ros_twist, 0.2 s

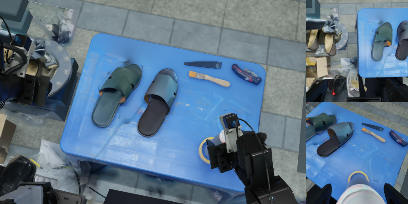R 264 -152 202, 60 36 -72, 52 -86 1, 81. L 273 349 311, 44 -2 -90, -2 -100 2, 92. Camera 54 -6 1075, 29 6 -95, 21 -98 0

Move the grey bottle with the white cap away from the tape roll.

right_twist: {linear: {x: 0.000, y: 0.001, z: -0.002}, angular: {x: 0.00, y: 0.00, z: 0.00}}
right_gripper: {position: 0.080}
left_twist: {linear: {x: 0.000, y: 0.000, z: 0.000}, angular: {x: 0.00, y: 0.00, z: 0.00}}
left_gripper: {position: 0.092}
